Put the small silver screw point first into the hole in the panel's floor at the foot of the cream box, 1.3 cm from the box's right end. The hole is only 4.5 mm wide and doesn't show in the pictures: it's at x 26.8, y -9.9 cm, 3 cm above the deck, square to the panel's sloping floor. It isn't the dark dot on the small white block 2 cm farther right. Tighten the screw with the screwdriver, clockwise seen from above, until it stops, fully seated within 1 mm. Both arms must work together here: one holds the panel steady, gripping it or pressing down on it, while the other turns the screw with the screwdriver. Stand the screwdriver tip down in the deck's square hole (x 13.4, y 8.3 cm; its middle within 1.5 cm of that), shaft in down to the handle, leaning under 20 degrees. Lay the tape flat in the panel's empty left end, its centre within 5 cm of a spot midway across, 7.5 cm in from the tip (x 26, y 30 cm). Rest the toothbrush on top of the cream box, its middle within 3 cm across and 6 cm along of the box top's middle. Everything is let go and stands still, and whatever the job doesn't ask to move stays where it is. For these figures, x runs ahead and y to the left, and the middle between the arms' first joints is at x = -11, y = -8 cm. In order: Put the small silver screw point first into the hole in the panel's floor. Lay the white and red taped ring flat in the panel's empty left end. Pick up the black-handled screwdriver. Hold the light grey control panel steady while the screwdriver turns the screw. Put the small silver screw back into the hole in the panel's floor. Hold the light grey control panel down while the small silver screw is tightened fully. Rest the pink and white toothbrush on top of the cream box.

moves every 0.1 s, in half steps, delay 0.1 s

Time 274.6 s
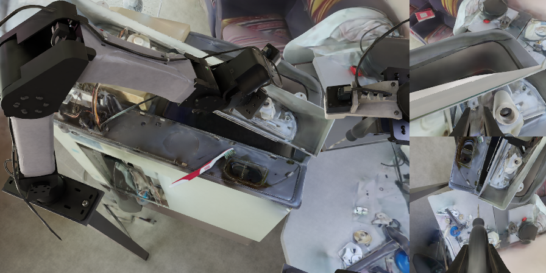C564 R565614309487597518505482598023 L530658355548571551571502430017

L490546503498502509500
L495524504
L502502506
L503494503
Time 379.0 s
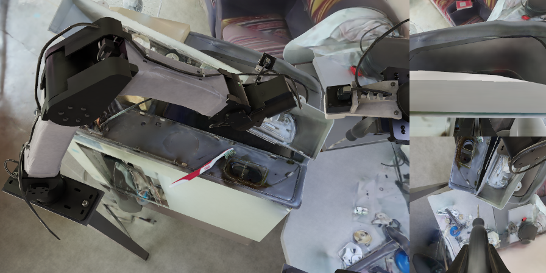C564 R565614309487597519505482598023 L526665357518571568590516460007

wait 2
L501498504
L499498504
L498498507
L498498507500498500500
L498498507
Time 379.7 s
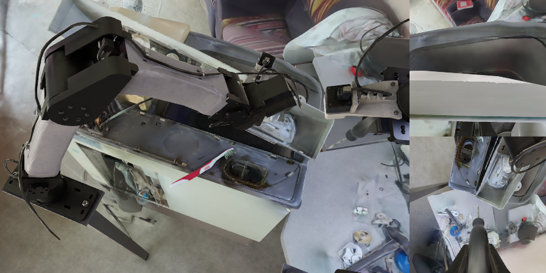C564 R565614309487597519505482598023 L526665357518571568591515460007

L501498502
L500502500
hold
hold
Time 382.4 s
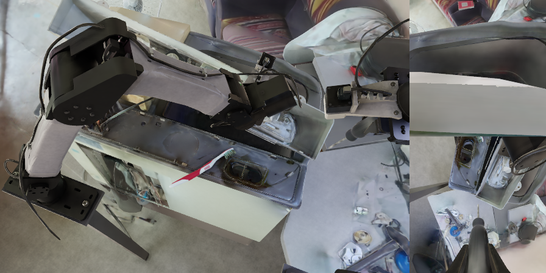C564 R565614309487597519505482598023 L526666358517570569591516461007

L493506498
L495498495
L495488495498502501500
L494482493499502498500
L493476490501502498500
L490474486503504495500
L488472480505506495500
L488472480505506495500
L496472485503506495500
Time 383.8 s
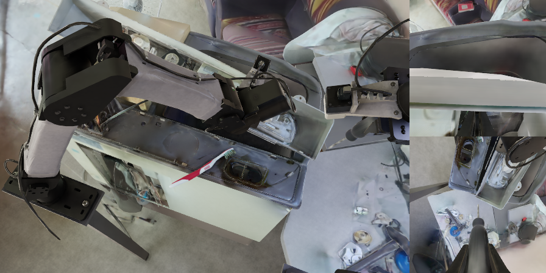C564 R565614309487597519505482598023 L524666357519569570591514461007

L501472496
L503472497
L506478498
L508488500
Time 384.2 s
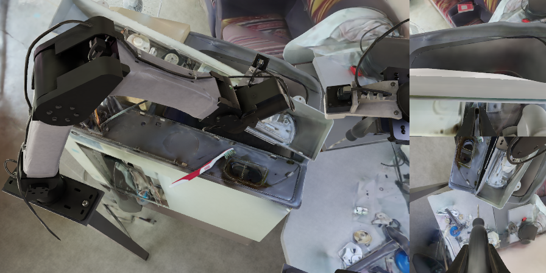C564 R565614309487597519505482598023 L523664356520569570591514460007

L505496505
L505496505
L505496505
L505496505
L505496505
L505496505
L505496505
L505496505
L505496505
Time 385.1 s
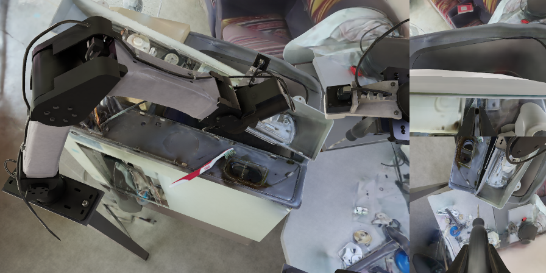C564 R565614309487597519505482598023 L523663356520568570590515460007

L505496503
L507498504
L506498507498500499500
L506498507
L504502505494498500500
L501508502492500502500
L497512503491498505500
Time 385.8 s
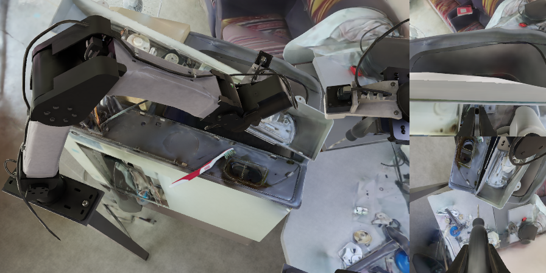C564 R565614309487597519505482598023 L525661356522567571591513460007

L492520502490498507500
L490522503488498508500
L488528501488498510500
L485532500488498510500
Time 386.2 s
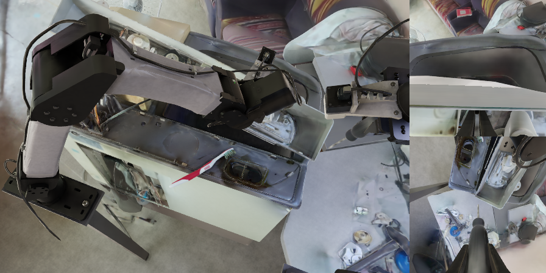C564 R565614309487597519505482598023 L526659357522567571591512460007

L485534498488498510500
L485536498488498510500
L489532499490498507500
L491526498493500504500
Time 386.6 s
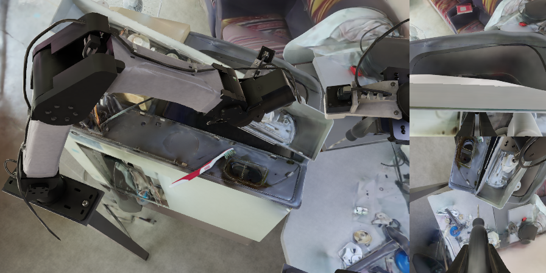C564 R565614309487597519505482598023 L525660357520569569591513460007

L495516497
L499506498
L498506499
L498504501
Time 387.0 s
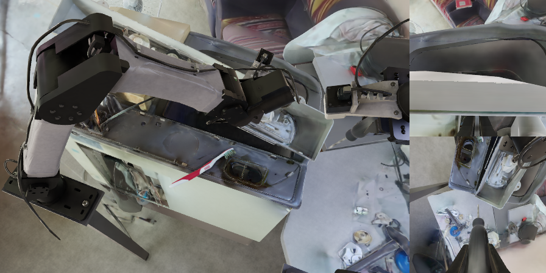C564 R565614309487597519505482598023 L525662357519571567591513460007

L498504501
L498504501
L498504501
L498504501
L498504501
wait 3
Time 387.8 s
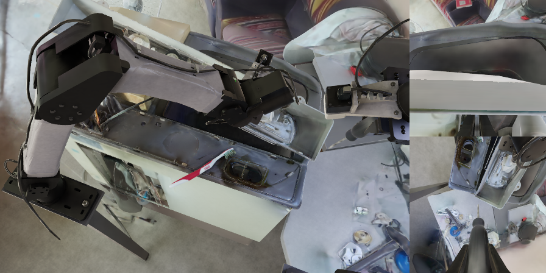C564 R565614309487597519505482598023 L525663357519572567591513460007

hold
hold
hold
hold
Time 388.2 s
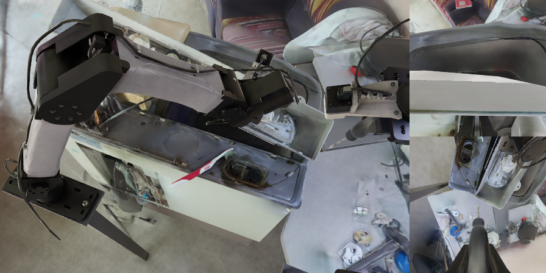C564 R565614309487597519505482598023 L525663357520571567591513460007

L498502501
L498506501501500502500
L498508501
L500508500501500504500
L498506501
L500506500
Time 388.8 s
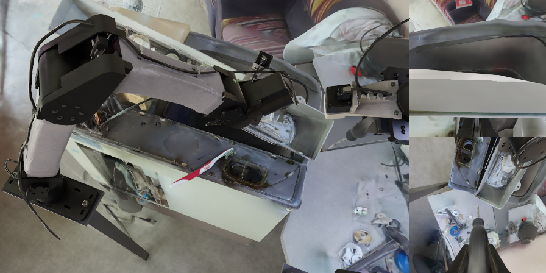C564 R565614309487597519505482598023 L524665357519572567591514460007

L500502500
L501504502501500502500
hold
hold
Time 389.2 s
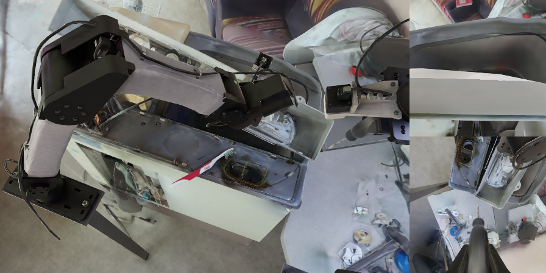C564 R565614309487597519505482598023 L524666357518572567590514460007

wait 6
L502496499
L502496499
L502496499
L502496499
L502496499
L504496499
L504496499
L504496501
L504498501
hold
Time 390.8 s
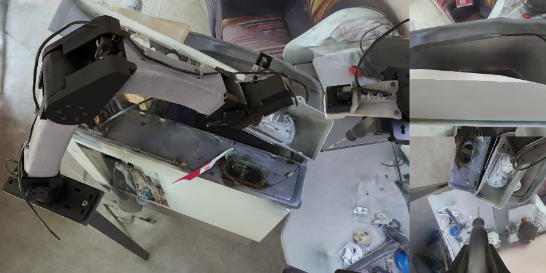C564 R565614309487597519505482598023 L525666357518572567591514460007

L502502499
hold
hold
hold
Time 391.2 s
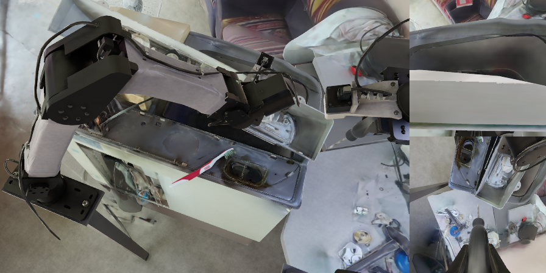C564 R565614309487597519505482598023 L525666357518572567591514460007

hold
hold
L500504500
L500504500
L500504500
